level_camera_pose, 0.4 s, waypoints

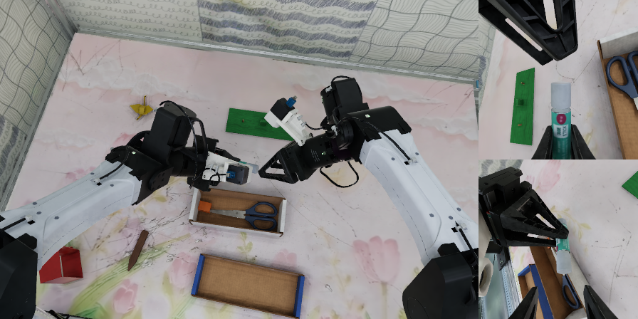R 69 635 224, -76 65 -5, 51 64 57, 47. L -8 670 243, 74 65 19, -17 45 -88, 18. Camera 767, 1 94 35, 100 -1 0
R517659306424565495551564557047 L498667311574565519483545412018

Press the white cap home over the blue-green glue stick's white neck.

R517660304428569493550559563031 L484662312560576523501528404013
